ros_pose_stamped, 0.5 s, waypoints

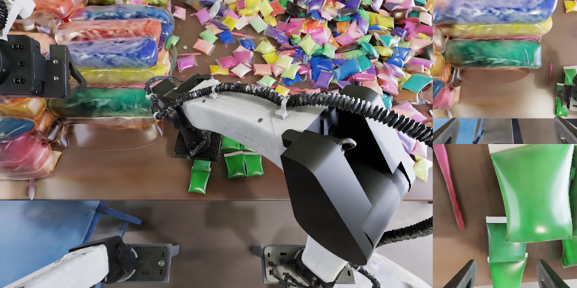R 254 42 46, -2 -1 -100, -13 -99 1, 61. L 273 264 309, 47 2 -88, 0 -100 -2, 94. Camera 53 -1 552, 43 0 -90, 0 -100 0
right_pose: {position: {x: 0.2539, y: 0.0421, z: 0.0462}, orientation: {x: 0.998, y: -0.065, z: -0.008, w: 0.005}}
right_gripper: {position: 0.0610}
left_pose: {position: {x: 0.2731, y: 0.2638, z: 0.3090}, orientation: {x: -0.970, y: 0.001, z: -0.244, w: 0.010}}
left_gripper: {position: 0.0940}

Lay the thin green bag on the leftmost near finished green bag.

right_pose: {position: {x: 0.2549, y: 0.0405, z: 0.0139}, orientation: {x: 0.998, y: -0.070, z: -0.006, w: 0.001}}
right_gripper: {position: 0.0617}
left_pose: {position: {x: 0.2731, y: 0.2638, z: 0.3091}, orientation: {x: -0.970, y: 0.001, z: -0.244, w: 0.010}}
